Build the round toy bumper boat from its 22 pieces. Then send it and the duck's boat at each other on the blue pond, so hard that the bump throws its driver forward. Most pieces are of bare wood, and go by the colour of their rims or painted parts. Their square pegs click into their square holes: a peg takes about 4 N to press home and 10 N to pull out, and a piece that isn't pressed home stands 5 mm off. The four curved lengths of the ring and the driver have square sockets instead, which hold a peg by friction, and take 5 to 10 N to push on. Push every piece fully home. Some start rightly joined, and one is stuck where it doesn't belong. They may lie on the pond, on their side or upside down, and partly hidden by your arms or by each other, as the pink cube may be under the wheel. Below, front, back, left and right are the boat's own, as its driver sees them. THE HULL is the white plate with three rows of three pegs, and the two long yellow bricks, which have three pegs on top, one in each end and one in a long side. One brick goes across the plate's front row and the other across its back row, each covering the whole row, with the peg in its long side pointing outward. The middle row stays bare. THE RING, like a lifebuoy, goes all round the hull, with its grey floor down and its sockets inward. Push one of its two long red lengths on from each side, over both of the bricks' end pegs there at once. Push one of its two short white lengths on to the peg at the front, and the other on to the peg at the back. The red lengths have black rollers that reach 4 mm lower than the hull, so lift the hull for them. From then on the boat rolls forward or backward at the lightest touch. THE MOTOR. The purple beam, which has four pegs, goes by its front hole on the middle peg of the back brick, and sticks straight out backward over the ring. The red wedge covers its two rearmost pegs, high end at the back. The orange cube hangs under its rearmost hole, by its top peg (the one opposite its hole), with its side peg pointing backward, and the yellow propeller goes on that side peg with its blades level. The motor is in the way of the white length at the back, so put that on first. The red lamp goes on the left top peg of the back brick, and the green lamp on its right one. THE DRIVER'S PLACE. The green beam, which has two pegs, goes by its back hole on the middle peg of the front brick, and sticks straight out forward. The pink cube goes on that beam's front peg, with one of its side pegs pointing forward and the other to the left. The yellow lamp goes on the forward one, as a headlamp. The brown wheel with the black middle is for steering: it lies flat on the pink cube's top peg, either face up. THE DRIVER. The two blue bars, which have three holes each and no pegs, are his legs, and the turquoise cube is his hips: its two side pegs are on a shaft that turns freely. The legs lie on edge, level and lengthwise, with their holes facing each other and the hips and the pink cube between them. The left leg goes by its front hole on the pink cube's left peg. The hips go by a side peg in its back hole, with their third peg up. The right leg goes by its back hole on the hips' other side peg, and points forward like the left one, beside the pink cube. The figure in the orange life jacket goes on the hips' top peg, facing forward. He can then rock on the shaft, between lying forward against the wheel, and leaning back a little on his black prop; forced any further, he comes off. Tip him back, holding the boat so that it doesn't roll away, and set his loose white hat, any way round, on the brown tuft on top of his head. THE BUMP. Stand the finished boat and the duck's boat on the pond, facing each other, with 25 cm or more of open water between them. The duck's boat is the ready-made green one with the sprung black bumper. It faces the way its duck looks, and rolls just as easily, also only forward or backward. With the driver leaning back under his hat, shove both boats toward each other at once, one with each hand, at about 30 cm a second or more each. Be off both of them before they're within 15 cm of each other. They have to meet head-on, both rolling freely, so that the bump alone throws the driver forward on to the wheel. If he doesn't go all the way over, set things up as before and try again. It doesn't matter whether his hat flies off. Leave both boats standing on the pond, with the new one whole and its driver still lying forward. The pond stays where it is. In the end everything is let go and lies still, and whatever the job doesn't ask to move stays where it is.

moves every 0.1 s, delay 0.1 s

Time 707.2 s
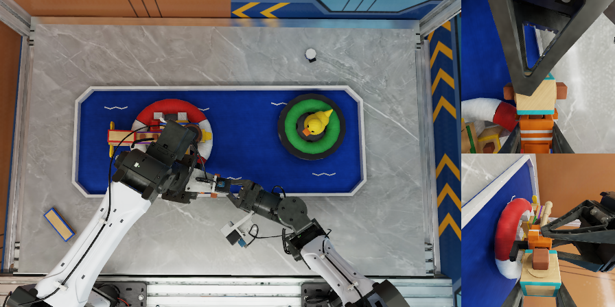C585 R490687251410519538481402505031 L478689249535593487484492402031

R488497492501495501490 L536482495501506482490
R487497491500494501490 L540480494501507480490
R486496490500494501490 L543478493501507479490
R485496489500493501490 L546476493501508477490
R484496488501492501490 L550474492501509475490
R483496488501492501490 L552473492501509474490
R482496487501491501490 L555470491501510472490
R481495486501491501490 L558468490501510471490
R480495485501490501490 L561466489501511469490
R480495484501490501490 L565464489501512467490
R480495484501490502490 L564464489501512467490
R480495484501490501490 L564464489501512467490
R480495484501490501490 L564464489501512467490
R480495484500490501490 L564464489501512467490
R480495484501490501490 L564464489501512467490
R480495484501490501490 L564464489501512467490
R480495484500490501490 L564464489501512467490
R480495484500490501490 L564464489501512467490
R480495484501490501490 L564464489501512467490
R480495484501490501490 L564464489501512467490
R480495484500490501490 L564464489501512467490
R480495484500490501490 L564464489501512467490
R480495484501490501490 L564464489501512467490
R500500500500500500490 L500500500500500500490
hold
R500500498 L502499499
R499500498 L503499500
R497500498 L507497499500501497490
R496499497500498500490 L511496499501502495490
R494499497 L514494499501502493490
R493499497 L516493498500502492490
R491498496500496501490 L520492497500503491490
R490498496500494501490 L523490496500504489490
R488498496500493501490 L527488496500504487490
R487497495501491501490 L531486495500505485490
